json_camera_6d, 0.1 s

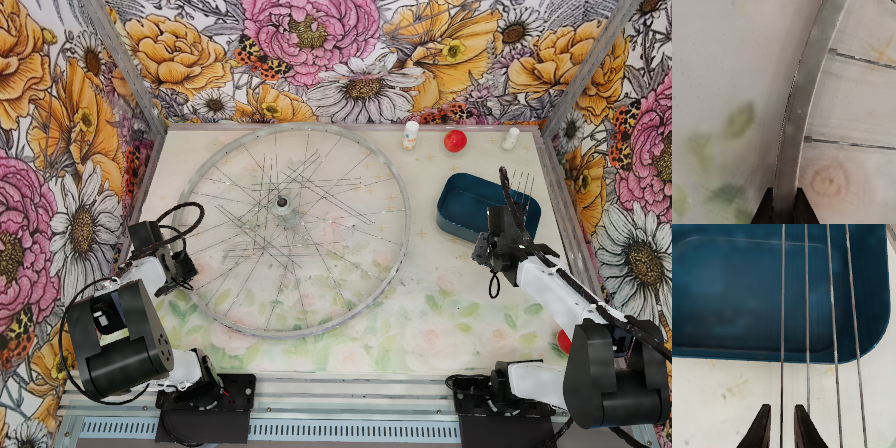R 365 62 941, 24 -1 97, 91 35 -22, 17. L -373 121 981, -11 15 98, 85 -50 17, 12. Camera 928, -1 -51 -86
{"right": {"position": [0.365, 0.062, 0.941], "rotation": [0.336, -0.937, -0.092, 0.912, 0.348, -0.219], "gripper": 0.017}, "left": {"position": [-0.373, 0.121, 0.981], "rotation": [-0.516, -0.853, 0.073, 0.849, -0.499, 0.172], "gripper": 0.012}}

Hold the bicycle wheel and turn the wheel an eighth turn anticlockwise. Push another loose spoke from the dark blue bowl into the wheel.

{"right": {"position": [0.365, 0.065, 0.948], "rotation": [0.329, -0.940, -0.093, 0.915, 0.341, -0.214], "gripper": 0.017}, "left": {"position": [-0.372, 0.120, 0.980], "rotation": [-0.515, -0.854, 0.073, 0.851, -0.499, 0.163], "gripper": 0.008}}
